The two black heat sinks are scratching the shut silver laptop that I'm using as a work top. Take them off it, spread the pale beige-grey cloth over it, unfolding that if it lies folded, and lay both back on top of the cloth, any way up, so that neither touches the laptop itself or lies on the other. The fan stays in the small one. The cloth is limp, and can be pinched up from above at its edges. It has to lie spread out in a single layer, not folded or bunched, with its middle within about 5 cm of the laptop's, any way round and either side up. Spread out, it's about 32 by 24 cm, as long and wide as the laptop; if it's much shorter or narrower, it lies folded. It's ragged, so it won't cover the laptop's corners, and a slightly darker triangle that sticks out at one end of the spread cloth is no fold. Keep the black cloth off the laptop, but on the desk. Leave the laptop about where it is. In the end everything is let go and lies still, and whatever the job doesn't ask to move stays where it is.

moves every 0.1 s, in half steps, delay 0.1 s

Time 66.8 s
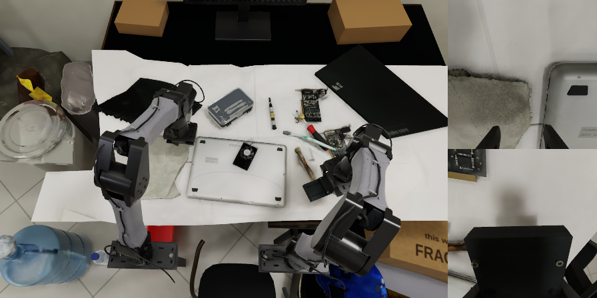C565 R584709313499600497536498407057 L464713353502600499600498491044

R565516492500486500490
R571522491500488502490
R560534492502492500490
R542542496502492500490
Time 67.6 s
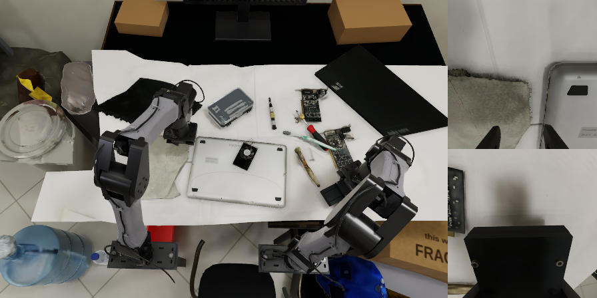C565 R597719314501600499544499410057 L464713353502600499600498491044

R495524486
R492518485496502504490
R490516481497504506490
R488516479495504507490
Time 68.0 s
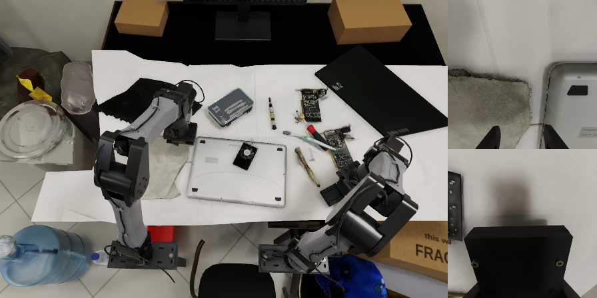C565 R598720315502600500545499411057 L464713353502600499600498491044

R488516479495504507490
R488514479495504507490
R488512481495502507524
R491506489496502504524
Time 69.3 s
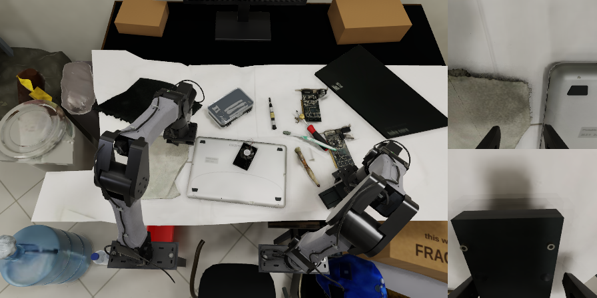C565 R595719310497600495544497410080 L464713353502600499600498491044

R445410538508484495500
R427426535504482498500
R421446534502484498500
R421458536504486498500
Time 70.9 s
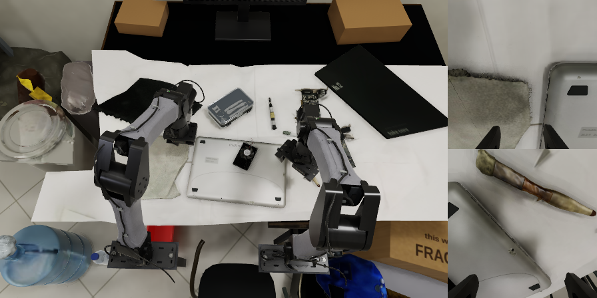C565 R552709327501600495575497434085 L464713353502600499600498491044

R416482544506488501500
R431482537506490501500
R431484535504492502500
R427484537504490502500
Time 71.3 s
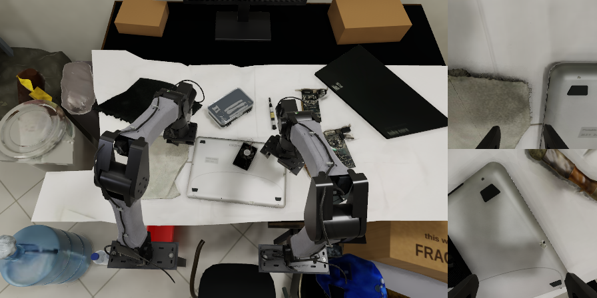C565 R541709332501600496580497440085 L464713353502600499600498491044

R412484543504486502500
R427484533504490502500
R435490531504492502500
R442496526502492502500
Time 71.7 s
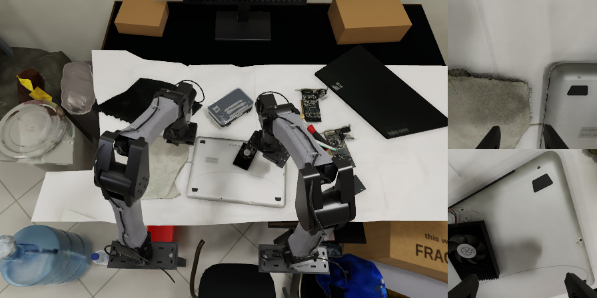C565 R530709337502600497585497448085 L464713353502600499600498491044

R438498528502490502500
R442498526502490502500
R450494525504494502500
R464490520504496502500
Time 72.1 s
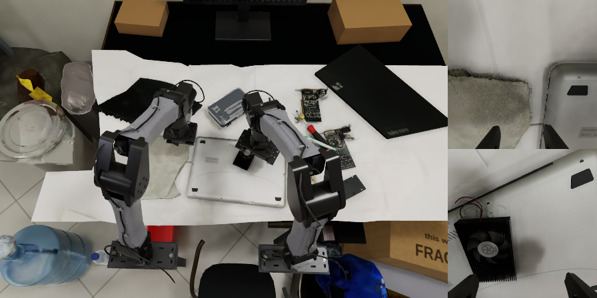C565 R522711339502600496588496453085 L464713353502600499600498491044

R468492517
R472494517504498504500
R472496517
R470496519506496503500
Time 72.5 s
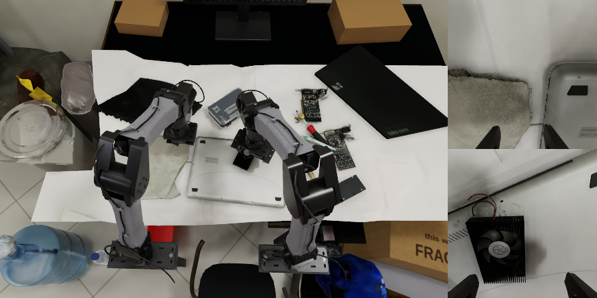C565 R520712340503600495589495455085 L464713353502600499600498491044

R466496521506496503500
R464496526508496503500
R468494525509498505500
R474490525509500505500
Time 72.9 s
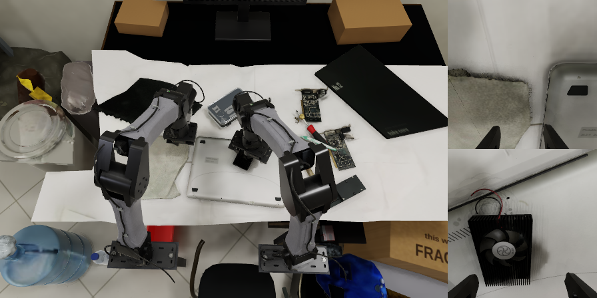C565 R518714340503600494590494457085 L464713353502600499600498491044

R478486524511500505500
R478486524509500505500
R480486522509500505500
R480486522509500505500
R481490516508500503500
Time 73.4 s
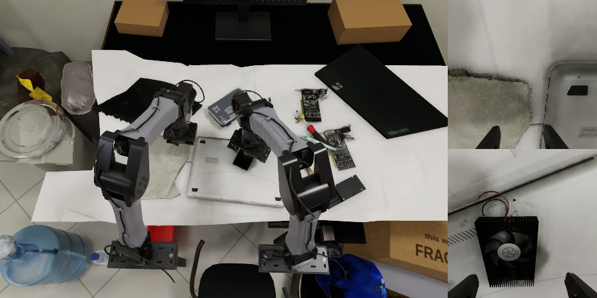C565 R517713341502600496590496457085 L464713353502600499600498491044

R487494509
R492498505
R498498504
R500498504
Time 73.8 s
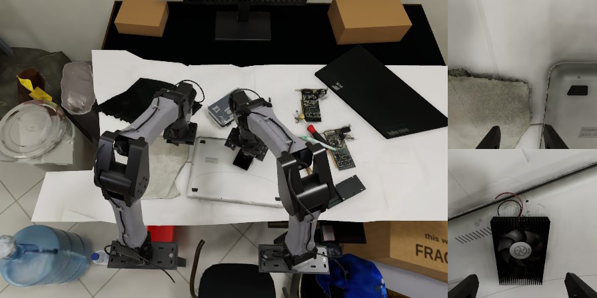C565 R515713342502600498590498457085 L464713353502600499600498491044

hold
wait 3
R502506500 L500510498500500500493
R500512500 L500518498500498500493
R500524502 L499532494500498500490
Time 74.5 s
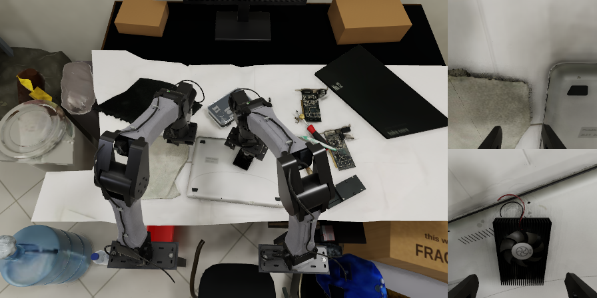C565 R515712343501600499590498457085 L464713353502600499600498491038

R502536500 L501546492500498500493
R504546496 L501556486498498500494
R505550489 L501556490
R507544485494500499500 L501546494
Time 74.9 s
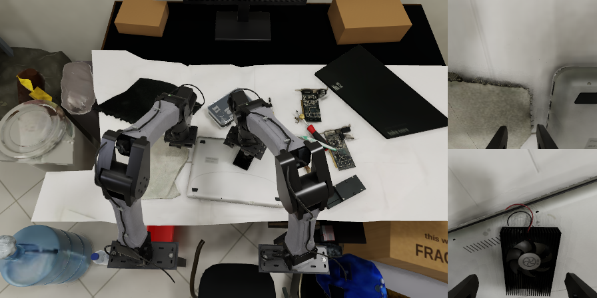C565 R514715345501600501590500457085 L464718352502600498600498491030

R507536485494500499500 L502536498
R507526485 L502526498
R509522485494500499500 L502520496
R508520483494500497500 L499516492
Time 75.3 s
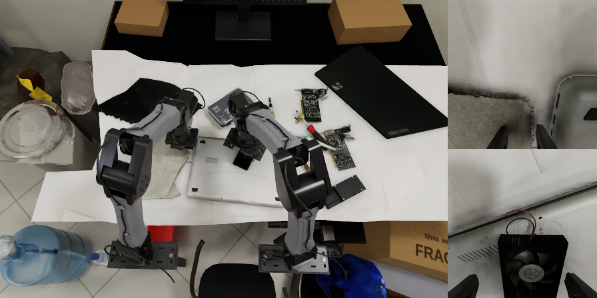C565 R514718345500600501590500457085 L464722352502600500600498491029

R510520481492500497500 L499516490
R510520481492500497500 L499516490
R510520481492500497500 L499514490
R508518483494500497500 L499512490
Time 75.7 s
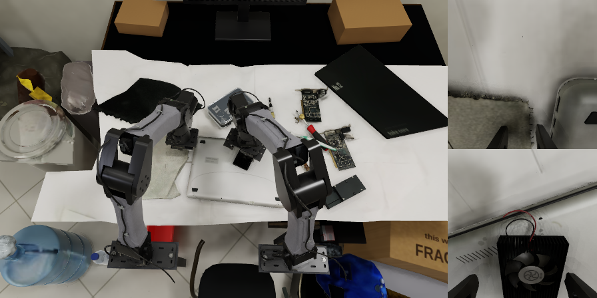C565 R514719345501600500590499457085 L464722352502600500600498492029

R505510487 L499510490
R502504496498500500460 L499508490496500502471
R500500500500500500460 L499508490496500502471
R500500500500500500474 L499510490494500501487
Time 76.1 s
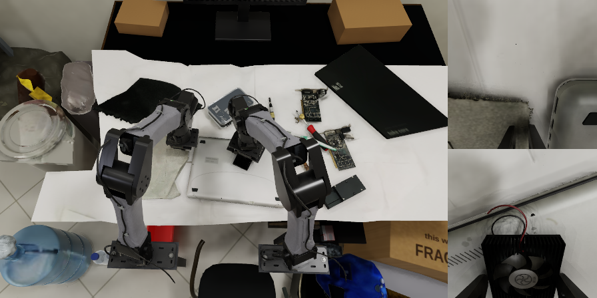C565 R515720343502600498590497457056 L465722352503600501600497491009

R500500500500500500486 L491510491494498503492
R500500500500500500486 L493508493494498503492
R500500500500500500486 L493506493496498502492
R500490500 L493496493
R500482500 L493486493
R514464497 L489458491
R527444493500496500490 L487432491496502502492
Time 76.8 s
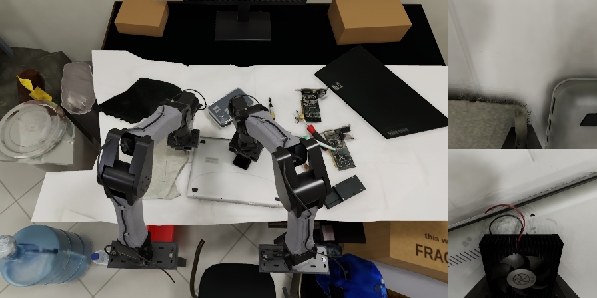C565 R515720343502600498590497457056 L465723352503600501600497492009

R551436483500492500490 L479406490
R572426479502488502490 L474386497500504500492
R580424476504486502490 L470376503506506499492
R585438468502482502490 L464368502508506497492
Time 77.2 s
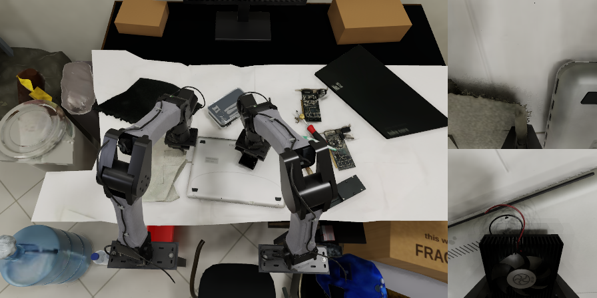C565 R524715342501600498590498457056 L462717350501600494600498492009

R587454461500478500490 L462362500510508497492
R588464457500476500490 L457360496510508497492
R561466468500480500490 L467386495510508497492
R560466472502478500490 L469388487510508499492
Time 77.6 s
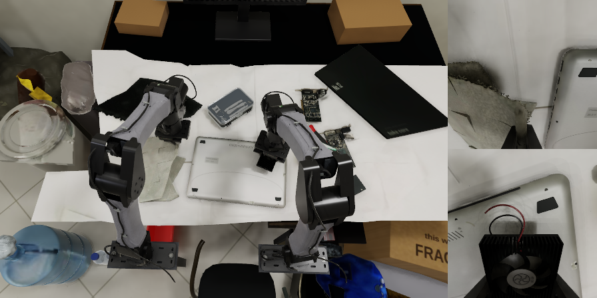C565 R538712337501600496592498461056 L457705351502600494600498491009

R566470473504478500490 L466388481512508499492
R581472464504476500490 L462374480514508499492
R566470473504482500490 L466386485516506496492
R562470476506480499490 L466384479520508496492
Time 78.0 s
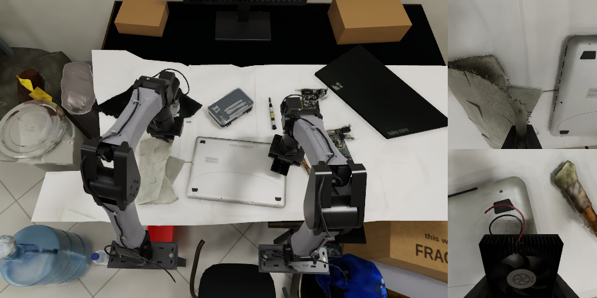C565 R547712334501600496594498465056 L454698349502600494599498490009

R566472475504478500490 L465388469522508498492
R579472468504476500490 L462380464524508498492
R562472476504480500490 L469396469522508498492
R560472472504478498490 L468400465524508498492
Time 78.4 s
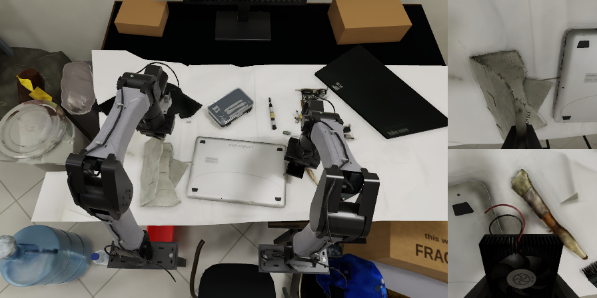C565 R561711331500600497595499470056 L449687346503600501599497488009

R561472470504476498490 L466402463528508499492
R577474464504476498490 L462394458532508499492
R563474470504482498490 L468408463528506499492
R554474473502478498490 L475422468522506500492
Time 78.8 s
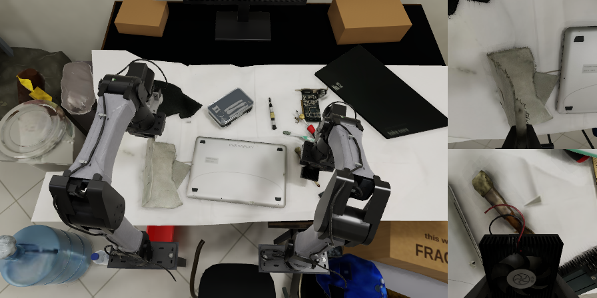C565 R572710328500600497597499475056 L445677343504599511599497486009

R548474475502478498490 L481442474516506500492
R550474475502478498490 L482446476516506500492
R550472477502484498490 L482442476518506502492
R538472482504484498490 L484440475518506502492
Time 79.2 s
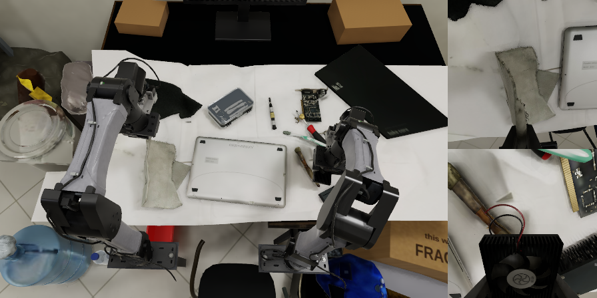C565 R578710325500600497598500480056 L443675341504599513599498485009

R527472489504484498490 L486446477518504500492
R523472494504486496490 L488452479514504501492
R522472494504488496490 L488456483514502501492
R524472496504490496490 L490458483514502501492
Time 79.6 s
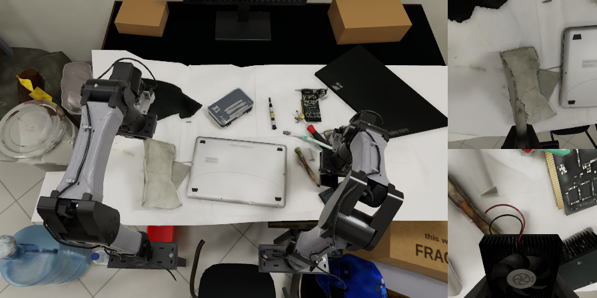C565 R582710323500600497599500485056 L442673340504599515599498484009

R526472495504492496490 L490458485514502501492
R526472497504492496490 L490458485514502501492
R526470497504492496490 L493462487512502501492
R520472500504492496490 L495472490508502501492
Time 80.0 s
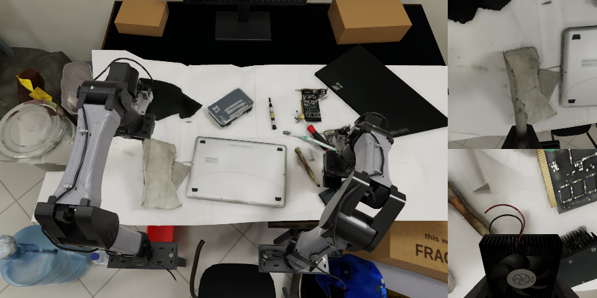C565 R585710322500600497599500486056 L442669338504598519599499483009

R514472501502494496490 L498484498
R510474501502494498490 L500492504
R508474501502494498490 L501492508
R508476501502494498490 L501494508
